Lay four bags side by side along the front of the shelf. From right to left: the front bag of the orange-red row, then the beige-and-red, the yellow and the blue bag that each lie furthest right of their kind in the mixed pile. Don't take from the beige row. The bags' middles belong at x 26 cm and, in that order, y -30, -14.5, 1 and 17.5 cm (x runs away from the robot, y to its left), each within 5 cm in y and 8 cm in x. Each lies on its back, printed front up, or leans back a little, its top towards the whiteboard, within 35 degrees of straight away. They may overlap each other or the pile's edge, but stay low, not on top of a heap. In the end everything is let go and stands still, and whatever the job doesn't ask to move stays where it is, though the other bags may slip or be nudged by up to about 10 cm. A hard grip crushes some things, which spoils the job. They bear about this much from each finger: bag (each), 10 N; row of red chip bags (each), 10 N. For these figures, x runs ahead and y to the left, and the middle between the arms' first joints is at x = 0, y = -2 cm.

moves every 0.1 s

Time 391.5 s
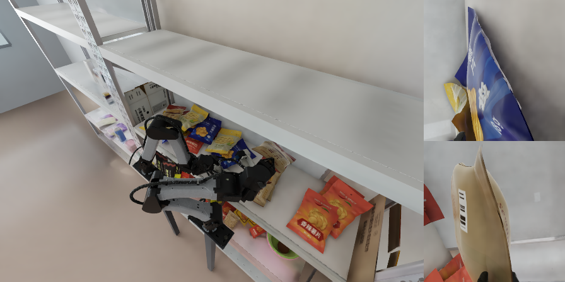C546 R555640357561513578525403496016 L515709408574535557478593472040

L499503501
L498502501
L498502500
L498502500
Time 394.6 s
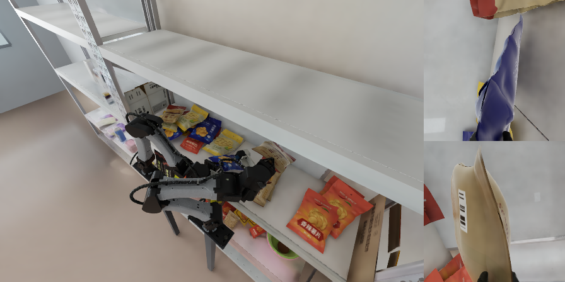C546 R555640357561513578525403496016 L512686386579526556493594467018

L487421519517500499500
L484424526517500502500
L487449522514499503500
L492472515510498504500
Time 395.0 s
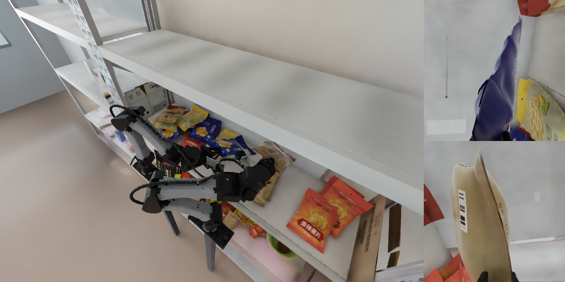C546 R555640357561513578525403496016 L508665391580517558495598479018

L497491506506499504500
L499497503504499503500
L499494503
L500493503
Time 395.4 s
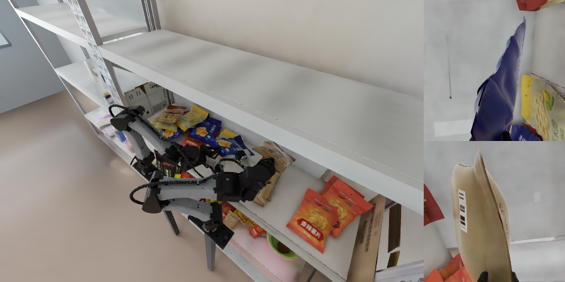C546 R555640357561513578525403496016 L508666391580517558491598483018

L500493502
L500493502
L500493502
L500493502
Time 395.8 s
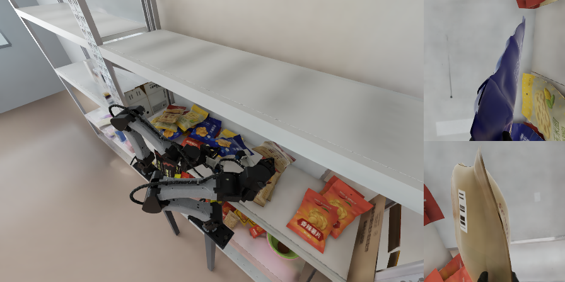C546 R555640357561513578525403496016 L507666392579517559490598484018

L501493501
L501494500
L500495500
L500497500
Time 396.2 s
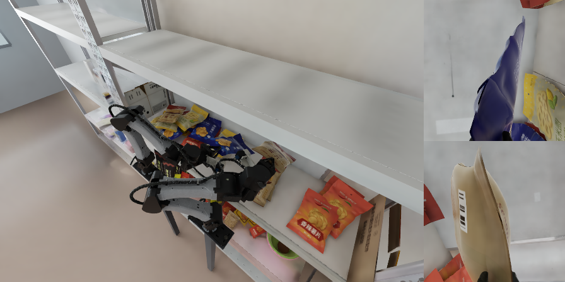C546 R555640357561513578525403496016 L508664392579517559491598484018

hold
hold
hold
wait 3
L490499512499497501500
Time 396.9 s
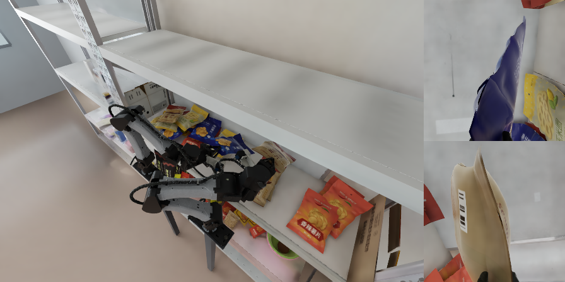C546 R555640357561513578525403496016 L508664392579517559492598484018

L481499524499495501500
L473500533498493502500
L477508525499495504500
L477515524500496507500
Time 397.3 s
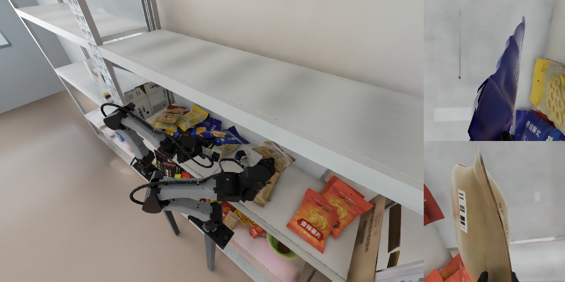C546 R555640357561513578525403496016 L501658401575515564497598481018

L476519526500496508500
L471519533499494508500
L479516522499497507500
R491506511499501501500 L480516519498498507500
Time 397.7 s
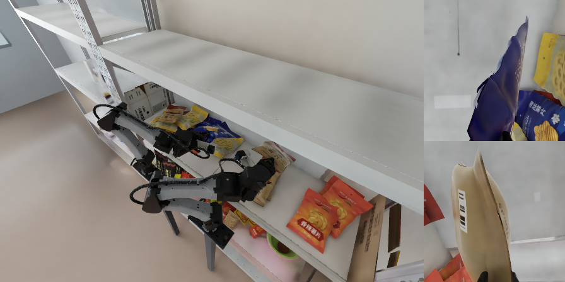C546 R555640357561513578525403496016 L493658411569517570496598480018

R482512521498502501500 L479520520498498508500
R476519528498503503500 L473522527497496509500
R485522516498506504500 L479521520498497508500
R492528511497511506500 L479523517497498509500
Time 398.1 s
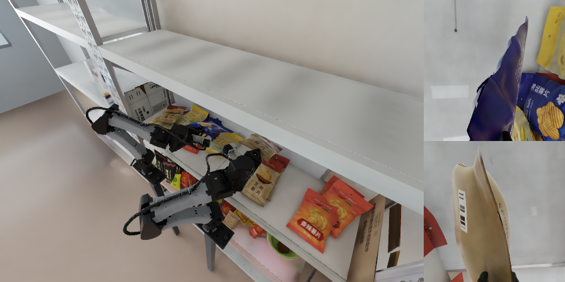C546 R544640368556511582522403498016 L486658420563520575496597478018

R496534512495514507500 L477528517496497510500
R489536518495512507500 L471530522495496511500
R496528509496512505500 L477526515495497509500
R501528503495516503500 L476530513494497510500
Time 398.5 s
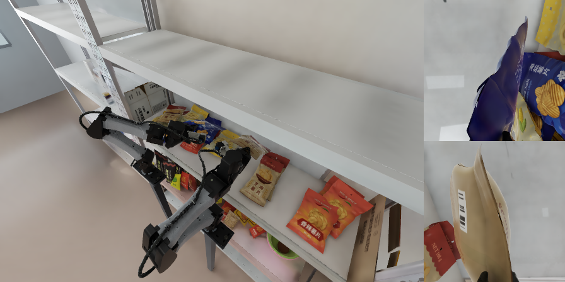C546 R537648376555518582528404502016 L478660428557524578494596474018

R499530503495516502500 L474535513492496511500
R488533511494512502500 L468539518491494512500
R496525504496512501500 L476533511493496510500
R500525500495514500500 L476535508492497510500
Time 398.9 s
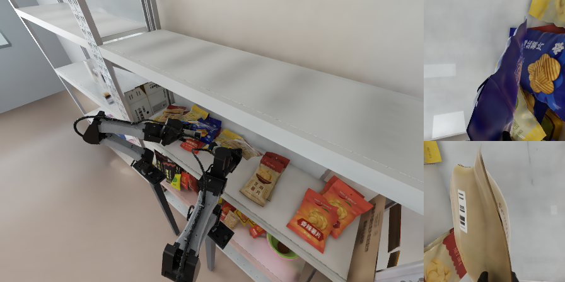C546 R530655381556524579531405507016 L469665434549531581492595469018

R499529500495514500500 L475538508491497511500
R488536505493510501500 L467541513490494511500
R493528503495508500500 L476535508491496510500
R495527499495510500500 L480538498489499510500
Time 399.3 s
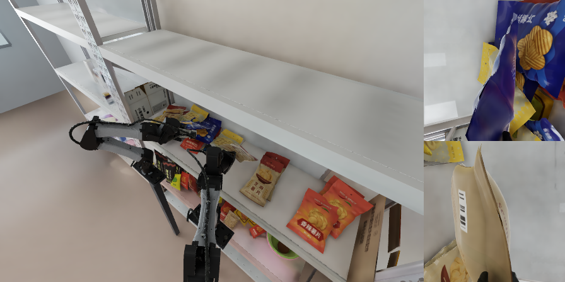C546 R524664384557531576532406514016 L460670438541538583490592462018

R494529498495510501500 L482542491487500511500
R485536500493507501500 L477548489485499512500
R484543495490506504500 L477553483483499513500
R487544487488507505500 L478558476481499514500
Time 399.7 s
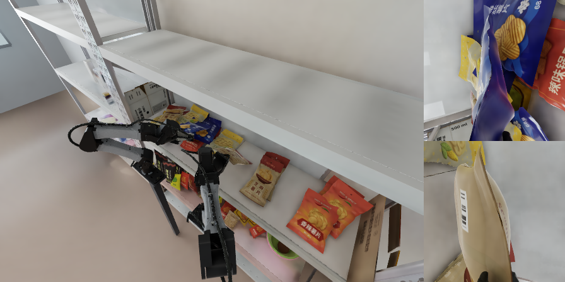C546 R516673385556539573536409521016 L456677436538549579487587452018

R491540482489508506500 L480558473481500514500
R493541477487508507500 L481561472482500513500
R493543473485508508500 L481564473483500513500
R495540472485507507500 L482561476485500512500
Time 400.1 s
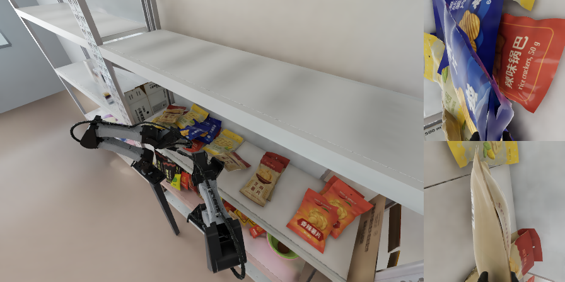C546 R510684382552552568545416530016 L453689430535561571482579442018

R496543472486506506500 L482560478486500511500
R497543474487505505500 L483558479487500510500
R496544476487504505500 L484555480488500510500
R499538479488503502500 L486544484490500508500
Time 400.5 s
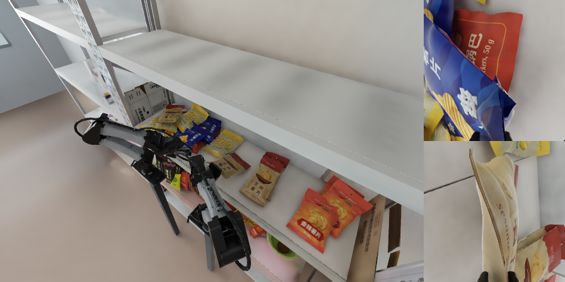C546 R507692377549561562552422535016 L451701426532567567478574437018

R500535481489503502500 L487532488491500507500
R501532482491502501500 L487525490493500506500
R501532482490501501500 L487523490493501507500
R501530483491501500500 L486523491493501508500
